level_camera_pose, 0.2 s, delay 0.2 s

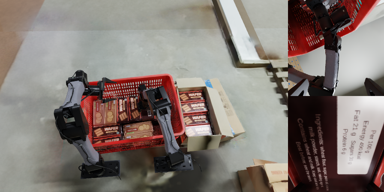R 4 1129 485, 0 100 0, 99 0 13, 77. L -179 799 459, 90 40 19, -1 -41 91, 91. Camera 1294, -1 88 47, 100 1 0
R501782371500600500599500513077 L455700365590540519499459591091

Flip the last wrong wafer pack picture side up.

R500762368489599513597509521071 L455700365590540519499459591092
